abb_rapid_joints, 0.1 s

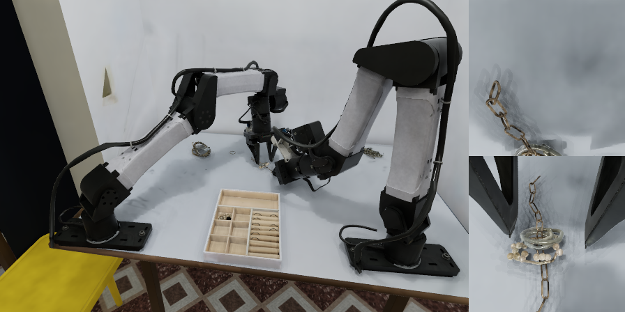R joints 41 100 21 43 3 3, 287 -76 14, 65 49 -58, 60 -80 -1, 3. L joints -40 157 150 -90 15 -67, 343 -39 25, -24 -13 -96, 46 -89 1, 43. Camera -425 -21 467, 87 9 -49, 10 -100 0
T_ROB_R: MoveAbsJ [40.7,99.9,21.3,42.8,3.3,2.8], vmax, fine, tool0;
T_ROB_R: g_MoveTo 3.0;
T_ROB_L: MoveAbsJ [-40.3,156.6,150.2,-89.8,15.2,-66.9], vmax, fine, tool0;
T_ROB_L: g_MoveTo 43.4;

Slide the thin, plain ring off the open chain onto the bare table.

T_ROB_R: MoveAbsJ [41.0,99.8,21.3,42.5,3.1,2.8], vmax, fine, tool0;
T_ROB_R: g_MoveTo 0.0;
T_ROB_L: MoveAbsJ [-40.1,158.6,152.3,-91.6,15.1,-65.8], vmax, fine, tool0;
T_ROB_L: g_MoveTo 43.5;
